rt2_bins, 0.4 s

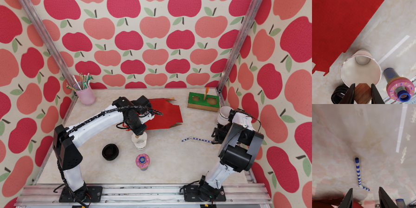R 259 -401 66, 8 32 -94, -97 24 0, 37. L 260 13 166, 11 -13 -98, -75 -66 0, 22. Camera -139 -82 861, 65 1 -76, -1 -100 -2

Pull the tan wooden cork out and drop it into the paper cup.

0 130 127 122 127 129 129 156 128 129 127 129 128 128 224
